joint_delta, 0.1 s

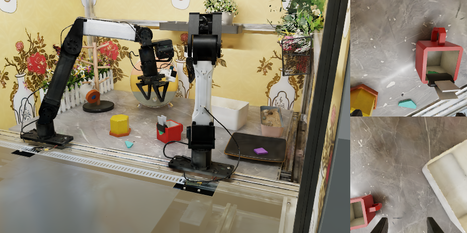R joints 15 87 82 -62 -15 -31, 330 -175 220, 32 34 -89, 75 -66 2, 43. L joints -55 115 107 -74 7 -24, 226 -43 158, -2 -17 -99, -51 -85 15, 93. Camera -887 -568 528, 87 34 -34, 37 -93 0

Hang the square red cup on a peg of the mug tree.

R462550549541470472501 L454553579484491443501
